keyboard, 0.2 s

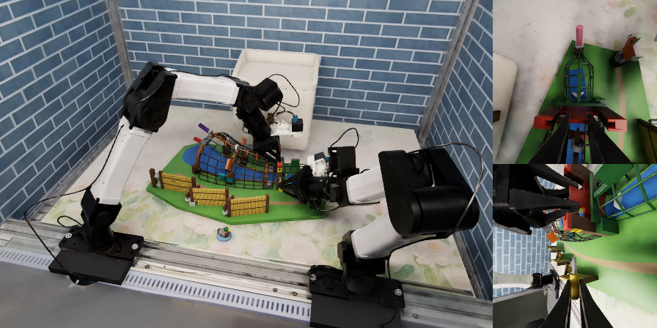R 100 605 677, -73 43 53, 50 87 -1, 11. L 91 605 809, 49 87 -2, -5 0 -100, 26. Camera 704, 0 62 79, 100 0 0

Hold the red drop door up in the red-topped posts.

R> x11 L> r5 w1 x2
